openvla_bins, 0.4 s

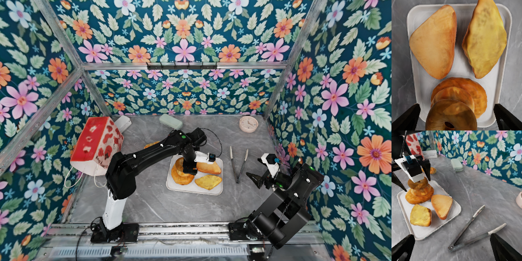R 262 163 731, -67 -28 68, 70 -55 46, 92. L -4 175 835, 23 59 78, -10 81 -58, 91. Camera 884, 0 -63 -77

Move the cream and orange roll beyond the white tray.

128 128 128 128 128 128 255 97 109 136 134 117 116 254
